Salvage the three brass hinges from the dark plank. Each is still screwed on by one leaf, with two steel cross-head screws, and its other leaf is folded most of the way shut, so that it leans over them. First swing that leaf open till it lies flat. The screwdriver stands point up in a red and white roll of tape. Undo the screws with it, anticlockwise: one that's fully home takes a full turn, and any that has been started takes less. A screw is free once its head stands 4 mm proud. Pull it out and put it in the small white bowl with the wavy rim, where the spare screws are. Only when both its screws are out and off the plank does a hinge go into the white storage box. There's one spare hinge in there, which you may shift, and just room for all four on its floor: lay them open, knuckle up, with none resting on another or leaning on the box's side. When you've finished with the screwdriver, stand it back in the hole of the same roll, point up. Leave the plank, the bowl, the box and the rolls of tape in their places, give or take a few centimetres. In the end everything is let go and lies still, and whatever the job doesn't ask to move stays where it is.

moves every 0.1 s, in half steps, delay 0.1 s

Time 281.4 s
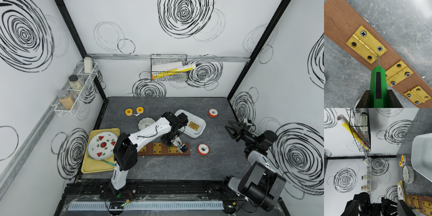C550 R597664359428500570499600499049 L515695340501600505432504427021

L500492493
L500492493
L500492493
L500492493
L501494494
L501494497
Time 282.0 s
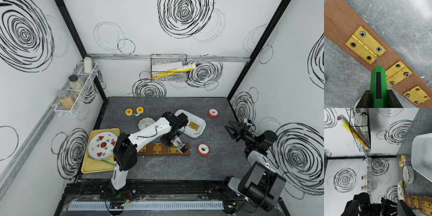C550 R597664359428500570499600499049 L515694340501600504432504427021

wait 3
L504504500
L509508496498502501490
L510512494
L512516492497502502490
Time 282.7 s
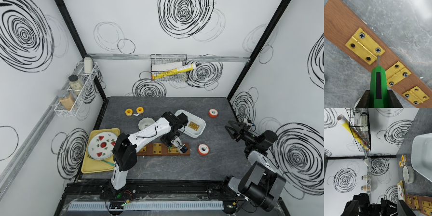C550 R597664359428500570499600499049 L515694339502600504431504427021

L511518495
L507518500
L506518501
L505518504
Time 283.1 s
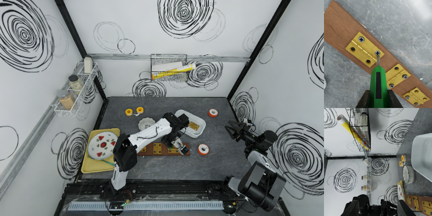C550 R597664359428500570499600499049 L516694338502600503430504428021

L505518504
L505518504
L505518504
L505518504
L505518504
L504516502
L504512502
L504506502
hold
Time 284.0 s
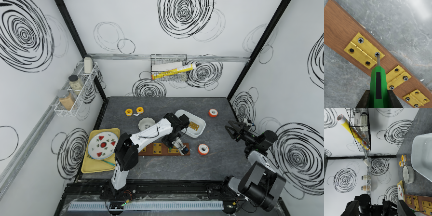C550 R597664359428500570499600499049 L516696338501600502431502428021

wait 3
L502504503
L502506506498498501490
L500504504
L500502504
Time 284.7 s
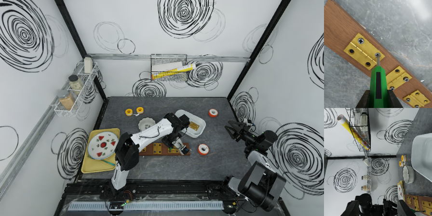C550 R597664359428500570499600499049 L517697338500600502431501428021

L499498503
L499496503
L499496503
L498496504
L498496504
L498496504
L498496504
L498496504
L498496504
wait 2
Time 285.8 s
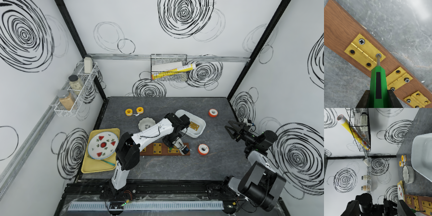C550 R597664359428500570499600499049 L517697338501600502431502427021

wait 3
L494502499
L492502498
L492502498
L492502498
L493502500
L492502498
L492502498
L492502498
L492502498
L493502500
L493502500
L494500499
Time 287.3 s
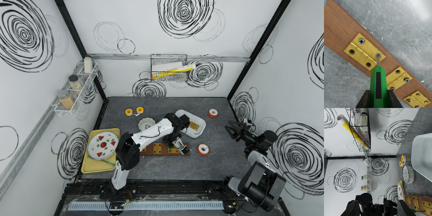C550 R597664359428500570499600499049 L517697338500600501431501427021

L496500498
L496500498
L496500498
L496500498
hold
L497496499
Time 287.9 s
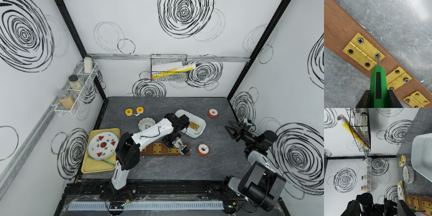C550 R597664359428500570499600499049 L516697338500600501432501427021

L497496499
L497496499
L499496498
L497496499
L497496499
L497496499
L499496498
L497496499
L497496499
L500498500
L500500500501502502490
hold
L500502500
L500508500499502503490
L500512500498502504490
L500514500
L500514500
L500514500
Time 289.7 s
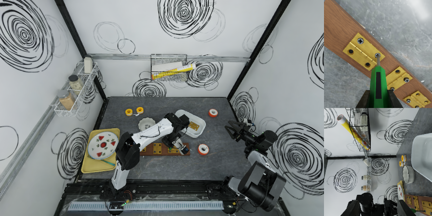C550 R597664359428500570499600499049 L516698338500600501431501428021

L500514500
L500514500
L500512500
L500512500
L499506498
L497506499
L499506498
L499506498
L499506498
L497506499
L499506498
L499506498
L499506498
L497506499
L499506498
L499506498
L497506499
L497506499
L497506499
L499506498
L499506498
L497506499
L497506499
L498508501499498503490
L497510502501498502490
L497508502501454502490
L496510500501408502490
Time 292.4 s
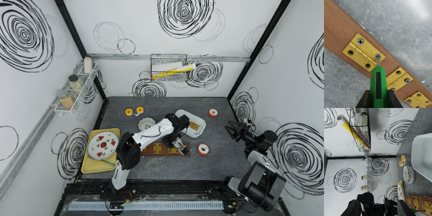C550 R597664359428500570499600499049 L517698339500600501432500427021

L496510500501372502490
L496510498500354500490
L496510498500344500490
L496510498501340502490
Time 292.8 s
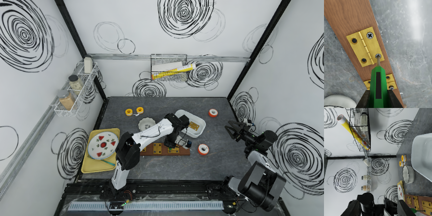C550 R597664359428500570499600499049 L516698339499600501479501402021

L499510498499338503490
L499510498499336503490
L499510498499336503490
L500510500499336503490
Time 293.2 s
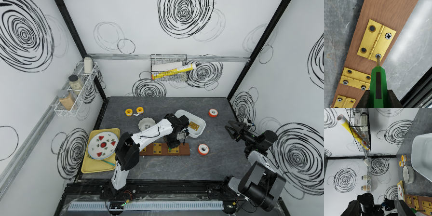C550 R597664359428500570499600499049 L516698339499600499552500415021

L500510500500336504490
L500510500502336503490
L501510502502336503490
L501512502500336504490
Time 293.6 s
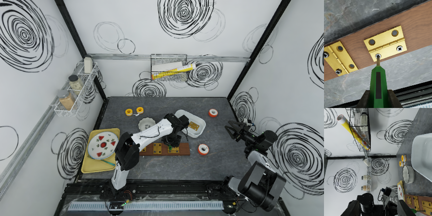C550 R597664359428500570499600499049 L515698338499600497597500476021

L501512502500336504490
L501512502502336506490
L501512502502336506490
L502512503502338506490
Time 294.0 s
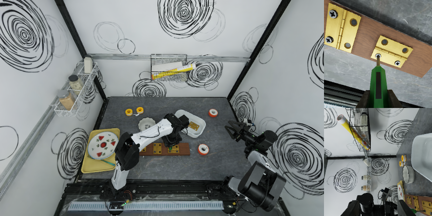C550 R597664359428500570499600499049 L515698338501600496586501551021

L501512502502382506490
L499512503502426506490
L499512503502462506490
L499512503502480506490
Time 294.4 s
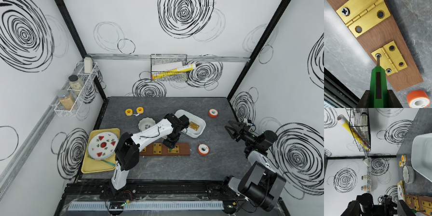C550 R597664359428500570499600499049 L516698337502600496547502588021

L499512503502488506490
L498512501502492506490
L498512501502496506490
L499512503502496506490
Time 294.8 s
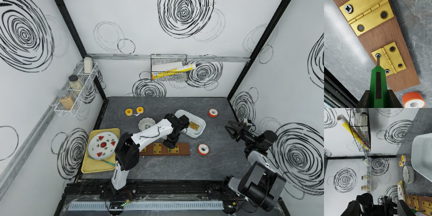C550 R597664359428500570499600499049 L516698337502600497542502591021

L498512501502498506490
L498486501502498506490
L498458501502498506490
L498458501502498506490
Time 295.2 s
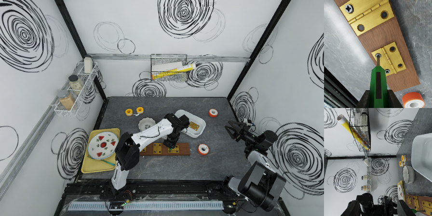C550 R597664359428500570499600499049 L516698337502600496542503591021

L497462499505498504490
L492472495505544504490
L492478495506590501490
L494478499507630500490
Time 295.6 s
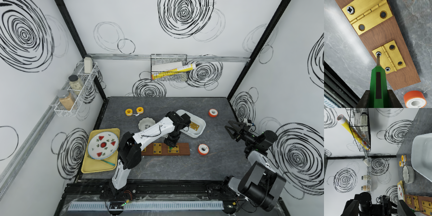C550 R597664359428500570499600499049 L516695337499600494549505587021

L496478500506650498490
L494478499506660498490
L494478499508666497490
L496478500508668497490
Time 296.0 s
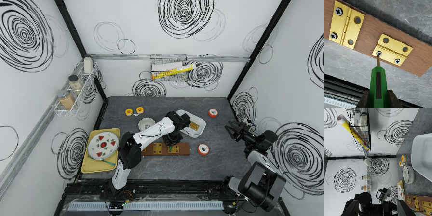C550 R597664359428500570499600499049 L516695338498600494593504536021

L494478502508670497490
L492478503507670496490
L492478503507670496490
L492478503507670496490
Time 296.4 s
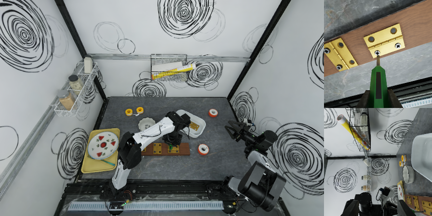C550 R597664359428500570499600499049 L516695338497600495591501458021

L492478503507670496490
L493478504508670495490
L494478506508670495490
L494478506508670495490
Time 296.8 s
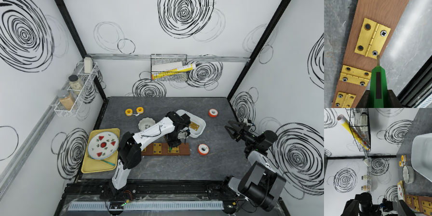C550 R597664359428500570499600499049 L516696338497600496532497405021

L495478510508670495490
L494482509512622492490
L492488510513576491490
L495488510514538489490
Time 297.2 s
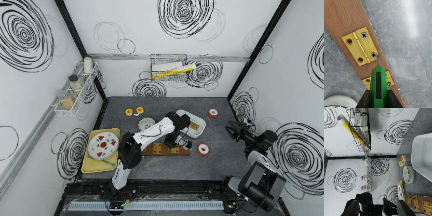C550 R597664359428500570499600499049 L516697337496600496462495408021

L501472516517518486490
L504470517516508487490
L505470518514504489490
L505470518514502489490
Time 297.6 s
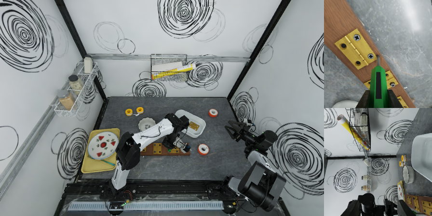C550 R597664359428500570499600499049 L515698336497600497451496413021

L505470518514500489490
L504470517515500490490
L504470517515500490490
L504470517514500489490
L504470517514500489490
L505470518513498491490
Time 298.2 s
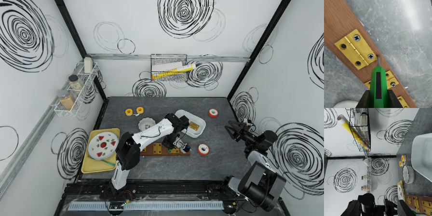C550 R597664359428500570499600499049 L515698336497600497450496413021

L505470518513498491490
L505470518513498491490
L505470518513498491490
L505470518513498491490
L505470518513498491490
L505470518512498490490
L504472514511498491490
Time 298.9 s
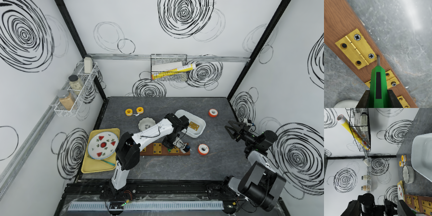C550 R597664359428500570499600499049 L515698336497600498450497413021

L506474513511498491490
L505480508507500493490
L504486502504500495490
L503488501
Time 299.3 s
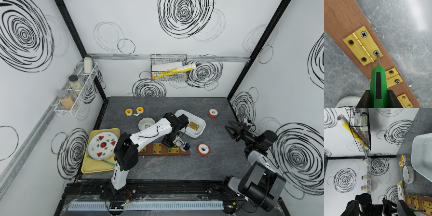C550 R597664359428500570499600499049 L515696338500600502451501413021

L502488499
L502488499
L502488499
L501488497
L503492498502502499490
L507498496
L507498496500502500490
L507496496
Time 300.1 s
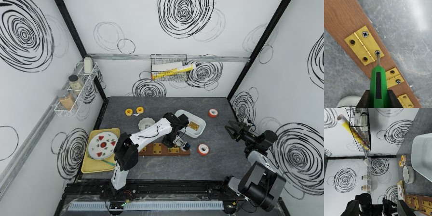C550 R597664359428500570499600499049 L515696339500600503451502413021

L506496494
L506496494
L506498494
L504498495
L504498495
L506498494
L506498494
L506498494
L506498494
L506498494
L506498494
L502498496
L501502494
L500502493
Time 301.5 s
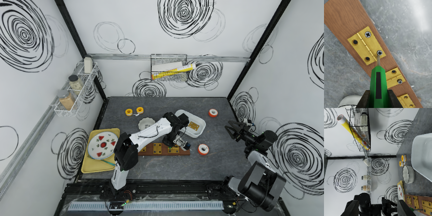C550 R597664359428500570499600499049 L516695339501600504451504413021

L500504493
L500504493
L500504493
L500504493
L500504493
L500504496
L500504496
L501504497
L501504497
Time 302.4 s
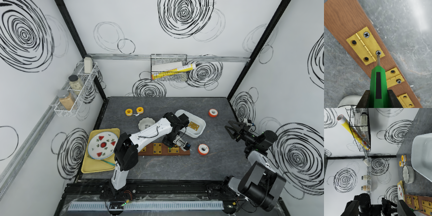C550 R597664359428500570499600499049 L516695339501600503450503413021

L501504497
L502506496
L504510495
L504510495
L502510496
L502510499
L502510499
L502510499
L502510499
L502510499
L502510499
L502510499
L502510499
L502508499
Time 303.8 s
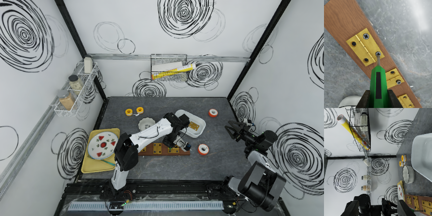C550 R597664359428500570499600499049 L516695338501600503450503413021

L499508498
L499506498
L499504498
hold
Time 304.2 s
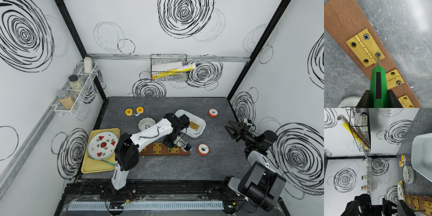C550 R597664359428500570499600499049 L517696338500600503450503413021

hold
L499504498
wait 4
L499500498498500501490
L497502499
hold
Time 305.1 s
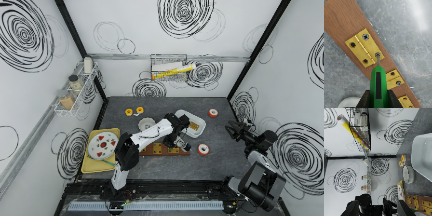C550 R597664359428500570499600499049 L516697338500600503450502413021

L497502499
L498504501497500502490
L498504501
L498508501
